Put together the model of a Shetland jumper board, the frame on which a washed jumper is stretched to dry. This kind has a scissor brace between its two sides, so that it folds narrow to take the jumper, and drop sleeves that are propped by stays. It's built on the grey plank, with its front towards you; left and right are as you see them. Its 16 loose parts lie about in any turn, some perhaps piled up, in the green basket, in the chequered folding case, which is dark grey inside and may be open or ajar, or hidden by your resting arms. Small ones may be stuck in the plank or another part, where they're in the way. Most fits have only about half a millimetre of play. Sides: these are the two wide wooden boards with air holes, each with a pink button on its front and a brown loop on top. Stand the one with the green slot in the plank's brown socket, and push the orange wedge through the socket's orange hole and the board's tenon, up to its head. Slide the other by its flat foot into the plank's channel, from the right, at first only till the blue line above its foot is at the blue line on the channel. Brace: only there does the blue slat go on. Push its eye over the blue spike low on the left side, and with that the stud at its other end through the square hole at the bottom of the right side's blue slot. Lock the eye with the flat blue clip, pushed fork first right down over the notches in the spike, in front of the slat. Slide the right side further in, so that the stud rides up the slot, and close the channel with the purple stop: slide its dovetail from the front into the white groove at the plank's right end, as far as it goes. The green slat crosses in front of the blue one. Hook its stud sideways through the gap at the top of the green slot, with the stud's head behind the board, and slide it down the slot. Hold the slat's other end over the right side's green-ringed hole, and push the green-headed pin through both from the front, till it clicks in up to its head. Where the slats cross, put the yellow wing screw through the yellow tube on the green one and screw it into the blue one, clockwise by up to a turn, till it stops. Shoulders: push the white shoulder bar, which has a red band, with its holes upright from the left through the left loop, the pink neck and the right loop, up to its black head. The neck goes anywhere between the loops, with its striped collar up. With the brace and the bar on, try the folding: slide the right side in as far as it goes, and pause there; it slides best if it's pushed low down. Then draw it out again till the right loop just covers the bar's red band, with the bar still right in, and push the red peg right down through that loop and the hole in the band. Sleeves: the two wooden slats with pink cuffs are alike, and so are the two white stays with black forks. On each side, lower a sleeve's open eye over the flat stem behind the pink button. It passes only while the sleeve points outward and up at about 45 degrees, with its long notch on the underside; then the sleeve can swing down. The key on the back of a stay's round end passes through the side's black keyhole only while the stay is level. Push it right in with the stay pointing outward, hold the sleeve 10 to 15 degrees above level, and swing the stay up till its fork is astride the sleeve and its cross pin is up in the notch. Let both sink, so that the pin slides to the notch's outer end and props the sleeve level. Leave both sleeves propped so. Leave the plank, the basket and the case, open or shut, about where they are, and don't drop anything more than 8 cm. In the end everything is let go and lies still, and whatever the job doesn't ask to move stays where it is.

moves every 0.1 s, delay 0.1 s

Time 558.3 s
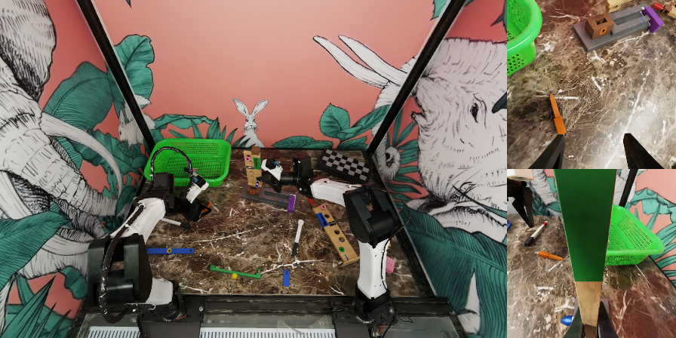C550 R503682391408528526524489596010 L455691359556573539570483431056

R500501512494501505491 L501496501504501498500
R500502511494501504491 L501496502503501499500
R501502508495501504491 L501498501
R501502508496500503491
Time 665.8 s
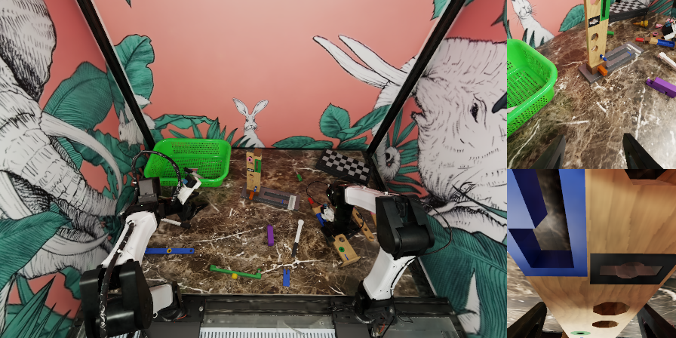C550 R585718337511596474595498532086 L454677359565553555564502423055

R502501502
R501501501
hold
hold
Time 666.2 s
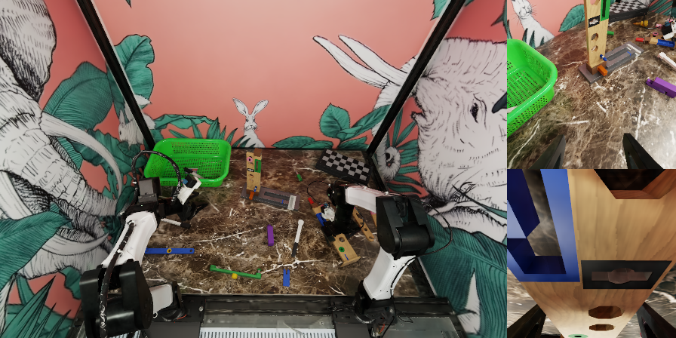C550 R585718338510596475595498531086 L454677359565553555564502423055

hold
R500500499500500500460
R500500499500500500460
R500500499500500500460
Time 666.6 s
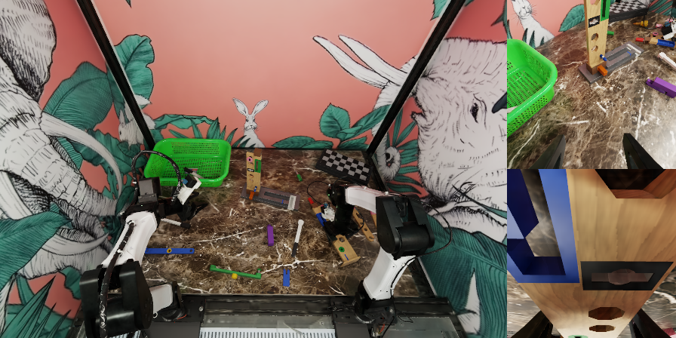C550 R585718338510596475595498531063 L454677359565553555564502423055

R500499500500500500460
R500499500500500500460
R500499500500500499460
hold
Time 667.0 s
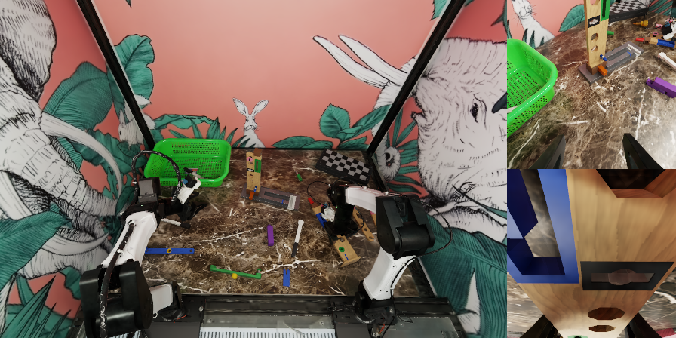C550 R585718338511596475595498532058 L454677359565553555564502423055

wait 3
R500490500 L508502500499503501500
R500481500 L516503500499507502500
R499474502502500500490 L523505500499510504500
R499468505505500500490 L526505500499512505500
R498465510509501499490 L523504501500511506500
R497465512512501499490 L520504501501509506500
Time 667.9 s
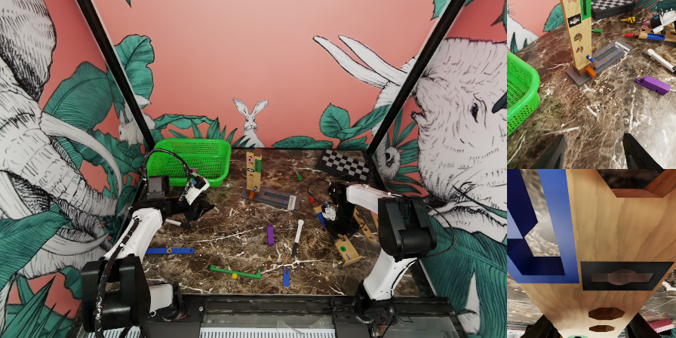C550 R585713338511596476595498531058 L462679358570555546554502416055

R497465515515502498490 L515504500501507505500
R496465516518502498490 L513504500501506505500
R495464521522503497490 L506502502501504504500
R494463524525504497490 L503500502501502503500
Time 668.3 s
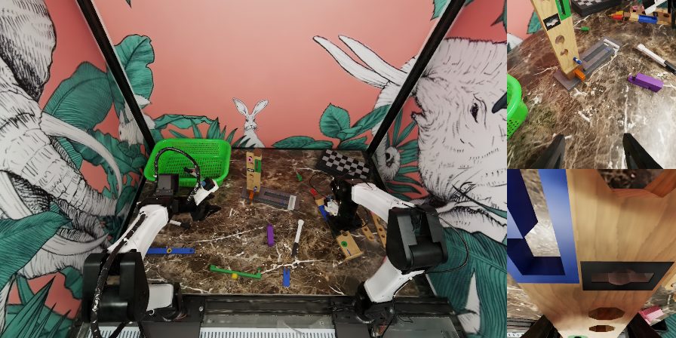C550 R585706340512598486595493529058 L467681357571557541548503412055

R492464528528504496490 L499499503
R492466531530505496490 L499498502
R491468532531506496490 L499498502
R491469533532507497490 L499498502
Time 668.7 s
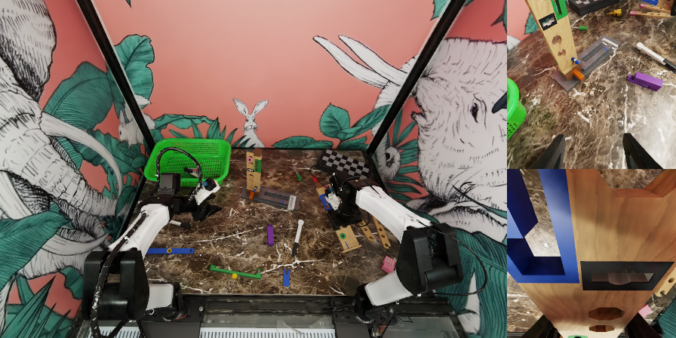C550 R582697345516598508595483525058 L467681357571558540547504412055

R490470535533508497490 L500499502
R489469537535509498490
R486469540536509499490
R485468542537510500490
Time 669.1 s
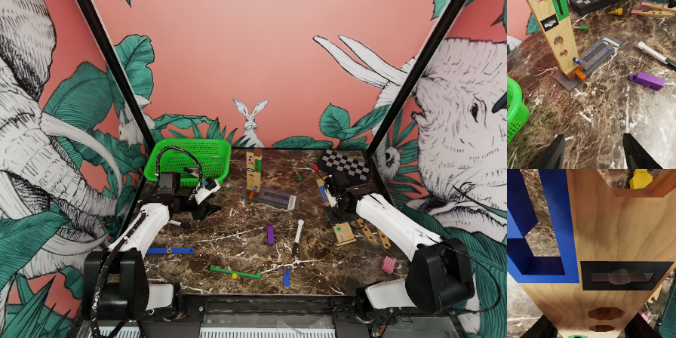C550 R579692352521592533595473515058 L467681358570558540547505412055

R483467545538510502490
R481466546539511504490
R479466547539511506490
R477466547540511507490
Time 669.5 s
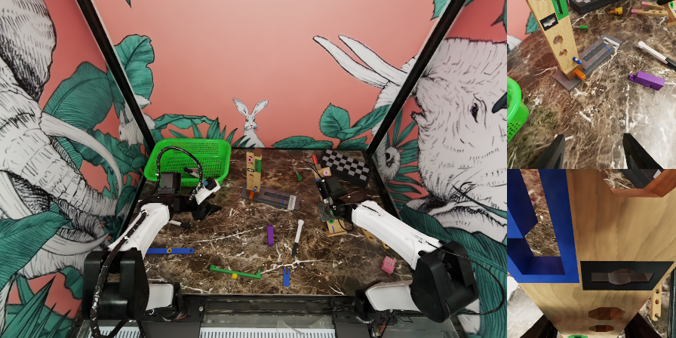C550 R574689359524583551595469504058 L467681358570559540547505412055

R477467547540511509490
R477470546540510510490
R478474544538510511490
R478474542537509512490
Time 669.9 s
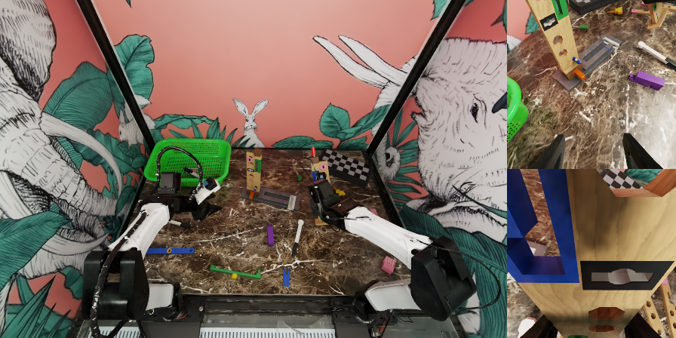C550 R568688368525568569596473491058 L467681358570559540546505412055

R479473538535509512490
R481472535534508513490
R484472530532507513490
R486473525529507512490
